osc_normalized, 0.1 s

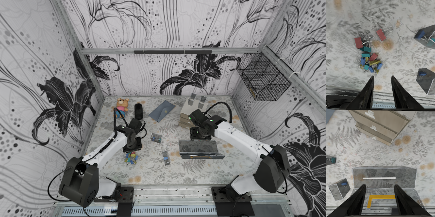R 275 -152 152, 31 0 -95, -2 -100 -1, 60. L 225 220 99, 14 -1 -99, 23 -97 4, 36. Camera -123 51 882, 64 0 -76, -1 -100 0

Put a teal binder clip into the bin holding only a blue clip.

[0.000, 0.000, 0.000, 0.000, 0.000, 0.000, -0.31, 0.033, 0.092, -0.072, 0.030, 0.008, -0.015, 0.22]
